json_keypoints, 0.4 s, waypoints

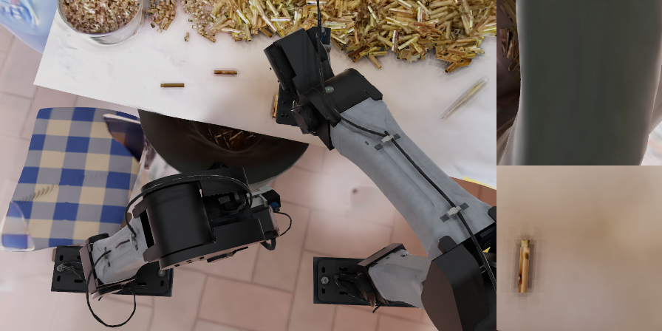R 285 -95 116, 39 -3 -92, -7 -100 0, 37. L 183 55 -104, 70 9 -71, -70 -13 -70, 92. Camera -1 -9 854, 23 1 -97, 4 -100 0
{"right": {"points": [238.8, -91.5, 226.3, 287.0, -67.0, 115.6, 283.2, -123.4, 115.8]}, "left": {"points": [99.6, 44.4, -19.0, 143.9, 48.2, -143.8, 222.5, 62.5, -65.0]}}

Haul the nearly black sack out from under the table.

{"right": {"points": [240.3, -59.0, 179.6, 289.2, -37.5, 68.6, 283.1, -92.7, 69.1]}, "left": {"points": [134.1, 39.8, -64.7, 180.7, 47.5, -188.5, 258.2, 56.4, -107.9]}}
